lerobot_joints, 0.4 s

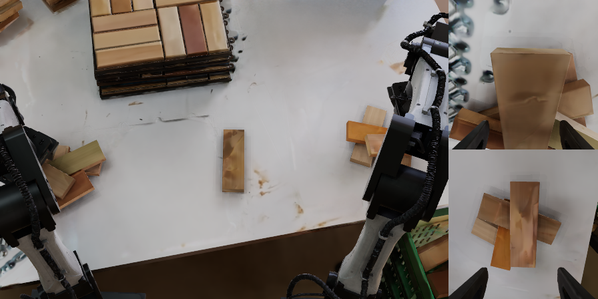R joints -21 104 86 -64 1 61, 347 -363 132, 14 -7 -99, -98 -15 -13, 70. L joints 29 95 58 -49 6 -34, 266 357 57, 12 -4 -99, 88 -45 13, 70. Camera -297 -30 1112, 51 1 -86, 3 -100 0
{"right_j1.pos": -20.8, "right_j2.pos": 103.8, "right_j3.pos": 86.2, "right_j4.pos": -63.6, "right_j5.pos": 0.8, "right_j6.pos": 60.8, "right_grip.pos": 75, "left_j1.pos": 29.0, "left_j2.pos": 94.6, "left_j3.pos": 58.2, "left_j4.pos": -48.7, "left_j5.pos": 5.6, "left_j6.pos": -34.5, "left_grip.pos": 75}

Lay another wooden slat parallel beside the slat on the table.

{"right_j1.pos": -20.8, "right_j2.pos": 103.8, "right_j3.pos": 86.2, "right_j4.pos": -63.6, "right_j5.pos": 0.8, "right_j6.pos": 60.8, "right_grip.pos": 75, "left_j1.pos": 29.0, "left_j2.pos": 94.6, "left_j3.pos": 58.2, "left_j4.pos": -48.7, "left_j5.pos": 5.6, "left_j6.pos": -34.5, "left_grip.pos": 30}
